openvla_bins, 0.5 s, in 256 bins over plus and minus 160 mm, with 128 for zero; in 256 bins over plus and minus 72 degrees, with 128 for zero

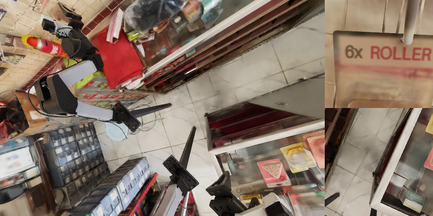R 213 219 344, 57 -41 71, 71 68 -17, 92. L -446 -402 543, -64 -75 -16, 72 -51 -46, 79. Camera 669, -31 9 -95

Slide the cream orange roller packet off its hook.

128 128 128 128 128 128 255 128 128 128 128 128 128 136
